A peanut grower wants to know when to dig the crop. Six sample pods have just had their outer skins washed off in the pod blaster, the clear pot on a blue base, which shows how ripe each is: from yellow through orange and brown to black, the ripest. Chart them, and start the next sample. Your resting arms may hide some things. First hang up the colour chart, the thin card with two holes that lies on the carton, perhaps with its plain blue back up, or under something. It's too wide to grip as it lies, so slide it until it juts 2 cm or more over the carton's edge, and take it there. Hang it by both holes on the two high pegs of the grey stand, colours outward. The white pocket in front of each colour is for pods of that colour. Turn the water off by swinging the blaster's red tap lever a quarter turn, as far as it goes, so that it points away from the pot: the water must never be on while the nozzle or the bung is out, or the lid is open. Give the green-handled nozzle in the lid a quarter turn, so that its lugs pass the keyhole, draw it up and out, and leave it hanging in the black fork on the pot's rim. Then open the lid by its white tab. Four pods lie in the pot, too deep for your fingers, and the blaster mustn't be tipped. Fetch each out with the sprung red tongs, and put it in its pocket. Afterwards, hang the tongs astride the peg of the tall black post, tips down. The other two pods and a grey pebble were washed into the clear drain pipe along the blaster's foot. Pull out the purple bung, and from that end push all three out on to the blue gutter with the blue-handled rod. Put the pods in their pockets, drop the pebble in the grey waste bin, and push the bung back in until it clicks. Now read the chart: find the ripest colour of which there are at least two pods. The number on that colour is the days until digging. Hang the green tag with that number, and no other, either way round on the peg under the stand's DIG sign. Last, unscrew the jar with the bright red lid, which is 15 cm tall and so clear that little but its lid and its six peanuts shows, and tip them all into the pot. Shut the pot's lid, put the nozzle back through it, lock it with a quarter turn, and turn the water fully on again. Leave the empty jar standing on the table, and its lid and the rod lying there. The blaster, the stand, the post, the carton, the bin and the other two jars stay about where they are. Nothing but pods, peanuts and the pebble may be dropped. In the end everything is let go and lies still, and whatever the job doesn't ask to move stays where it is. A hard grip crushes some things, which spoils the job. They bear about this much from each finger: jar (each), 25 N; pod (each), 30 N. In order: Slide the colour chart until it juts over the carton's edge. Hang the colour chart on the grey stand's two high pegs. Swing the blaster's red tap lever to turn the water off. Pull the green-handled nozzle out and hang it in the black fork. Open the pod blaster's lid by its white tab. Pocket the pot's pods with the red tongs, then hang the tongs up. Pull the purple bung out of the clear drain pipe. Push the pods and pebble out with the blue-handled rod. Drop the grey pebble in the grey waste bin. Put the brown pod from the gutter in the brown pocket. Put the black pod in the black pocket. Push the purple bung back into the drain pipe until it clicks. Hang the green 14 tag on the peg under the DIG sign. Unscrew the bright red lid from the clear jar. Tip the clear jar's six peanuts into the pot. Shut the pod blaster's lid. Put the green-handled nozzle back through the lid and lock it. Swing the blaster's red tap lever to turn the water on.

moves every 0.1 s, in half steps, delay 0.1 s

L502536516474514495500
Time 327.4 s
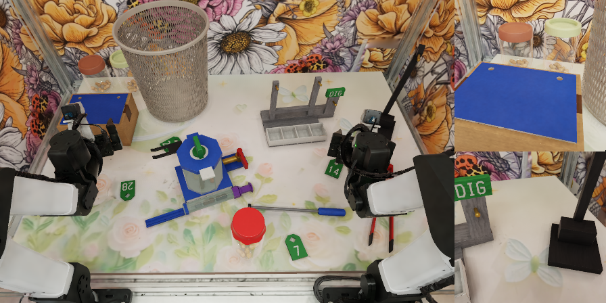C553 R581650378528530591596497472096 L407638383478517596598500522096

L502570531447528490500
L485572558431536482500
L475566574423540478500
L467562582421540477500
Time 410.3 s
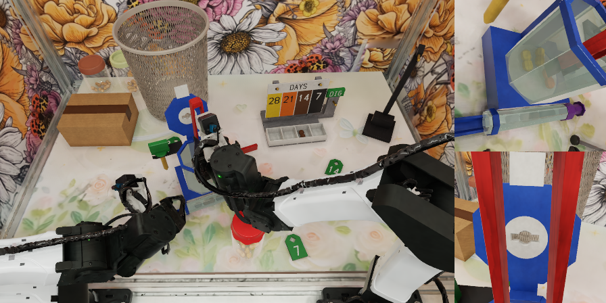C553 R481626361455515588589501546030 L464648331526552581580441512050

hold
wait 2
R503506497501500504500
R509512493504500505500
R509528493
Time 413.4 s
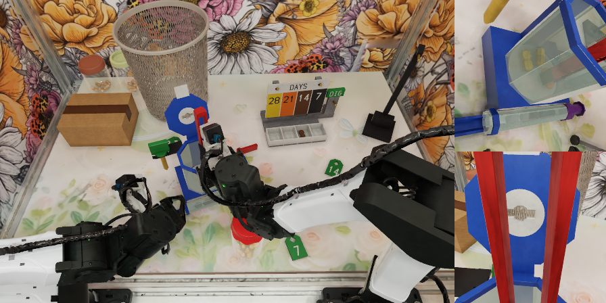C553 R482633360455515588589501546022 L464648331526552581580441512050

hold
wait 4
R499490498496500493500
R501482498492500488500
R494450500492500486500
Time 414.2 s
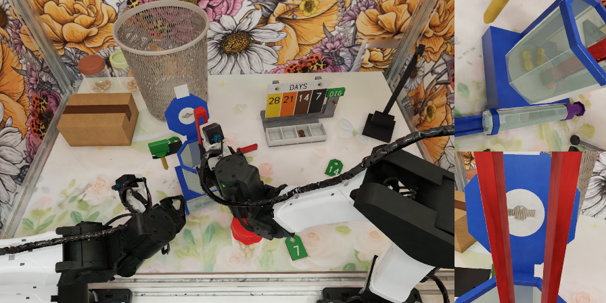C553 R482632360455516588589500546022 L464648331526552581580441512050

R487420504492500488500
R485384504496500495500
R488372501
R497376497499500496500
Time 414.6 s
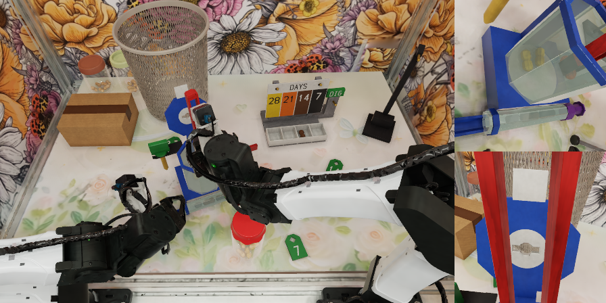C553 R480619362455519587589498546022 L464648331526552581580441512050

R500384494499500496500
R502398493499500498500
R502406493
R502412493502500501500
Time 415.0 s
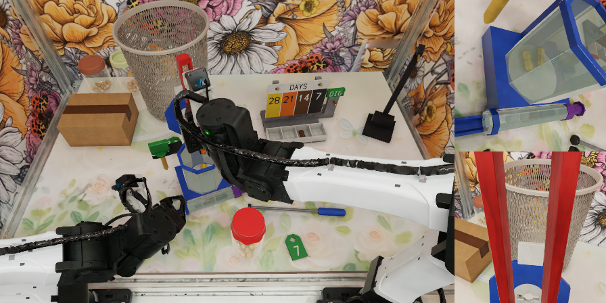C553 R478601362455518588589500546022 L464648331526552581580441512050

R502414493504500507500
R504438493504500507500
R504456493
R504470493
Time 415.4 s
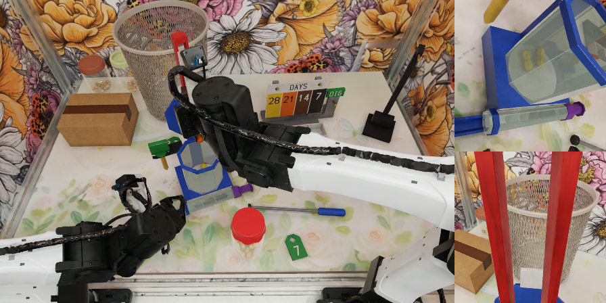C553 R478592363455517588589500545022 L464648331526552581580441512050

R504472493
R504468493
R502468493
R502468493504500505500
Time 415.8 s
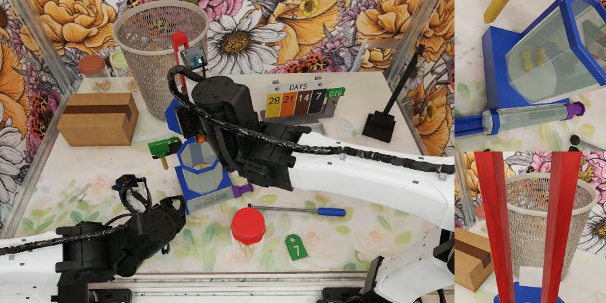C553 R478592362455517588589500545022 L464648331526552581580441512050

R502476493
R501488496
hold
R498506501
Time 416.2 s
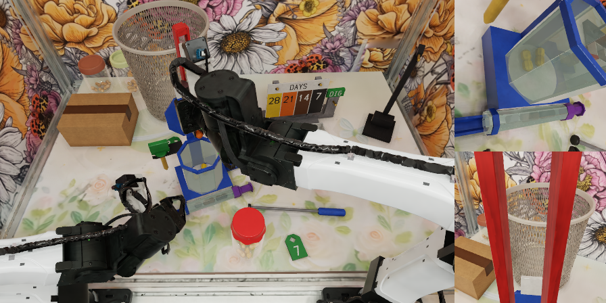C553 R479588362455514588589502545022 L464648331526552581580441512050

R498506501
R498506501
R498506501
R498506501
R498504501
R498504501
R498504501
R498504501
R516510514502500501500
R533514528503502503500
R566532550504506505500
R591538566506510507500
R608540573508512506500
